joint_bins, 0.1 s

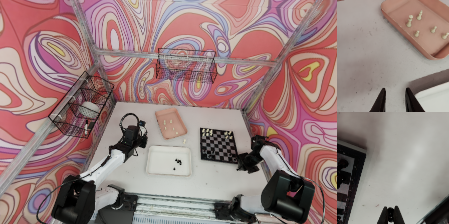R joints -19 83 54 -65 -4 50, 205 -362 82, -5 10 -99, -94 -34 1, 8. L joints -14 69 36 -8 0 1, 336 218 134, 73 -19 -66, -25 -97 0, 23. Camera -93 53 882, 65 3 -76, 7 -100 3

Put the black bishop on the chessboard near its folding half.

129 124 127 131 134 120 12 128 128 128 128 128 128 64
